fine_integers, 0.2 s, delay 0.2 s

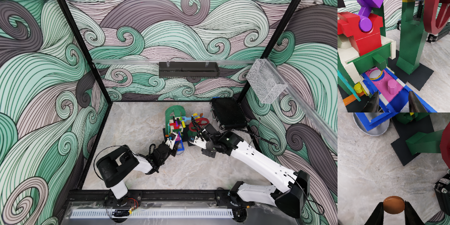R 226 -151 170, 40 6 -91, 86 -35 36, 29. L 300 9 106, 80 -55 -26, -57 -82 0, 40. Camera -126 57 887, 64 0 -76, 0 -100 0
22552,-15081,16979,23803,16651,5533,2933,30037,901,10617,21443,-6688,16430,4014

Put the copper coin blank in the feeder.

22538,-15094,16976,23805,16650,5524,0,30971,414,10351,21422,-6666,16427,4088
